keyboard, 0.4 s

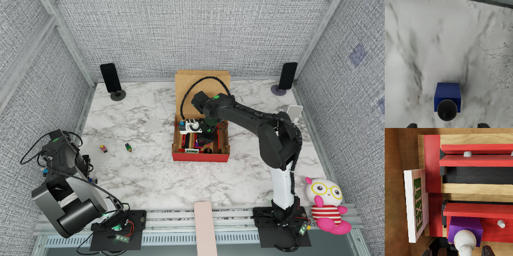R 34 784 450, -25 97 -7, 5 8 100, 36. L -427 790 288, -16 99 -4, -20 0 98, 46. Camera 856, 0 84 55, 100 0 0

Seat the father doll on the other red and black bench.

R> a1 x1
